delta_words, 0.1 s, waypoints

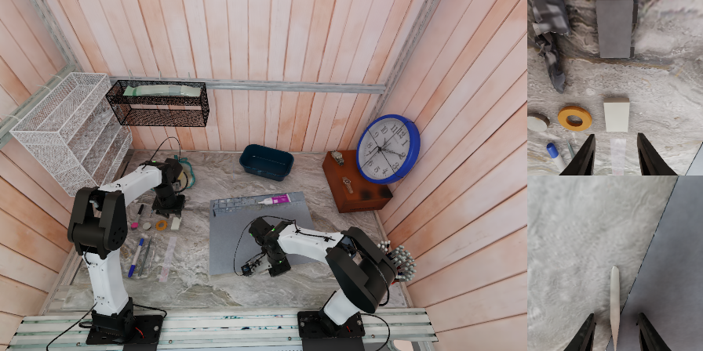R 74 838 283, 1 100 0, -38 0 93, 40. L -309 801 458, -2 100 -7, 100 2 2, 40. Camera 853, 3 77 64, 100 -4 0

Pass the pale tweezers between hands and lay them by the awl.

R down 2 near 1 tipnear 1 tipright 1 close 1 L up 20 away 4 tipaway 3 tipright 1 close 1
